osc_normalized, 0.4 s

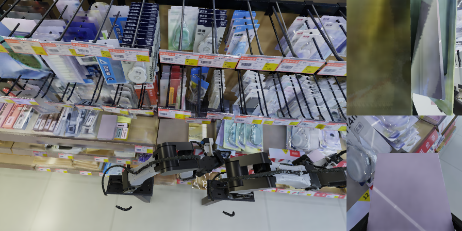R 88 -541 125, 43 -58 -69, -81 -59 -1, 85. L 163 -225 42, 53 -83 -16, 1 -19 98, 2. Camera -126 40 924, 48 1 -88, 5 -100 1

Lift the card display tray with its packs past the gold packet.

[0.000, 0.000, 0.000, 0.000, 0.000, 0.000, -0.70, -0.062, -0.002, 0.199, -0.225, 0.043, -0.015, 1.00]
